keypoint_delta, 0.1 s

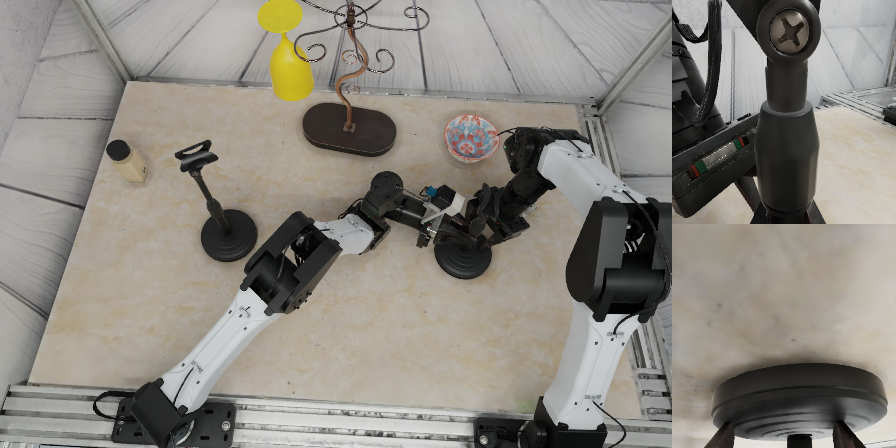R 291 795 342, -37 90 -24, 48 -4 -88, 56. L 263 743 320, 90 -6 -43, -43 2 -90, 16. Camera 829, 1 91 42, 100 -1 0

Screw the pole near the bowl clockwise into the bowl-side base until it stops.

R504525501516507495514503504 L499510502504512511491516482
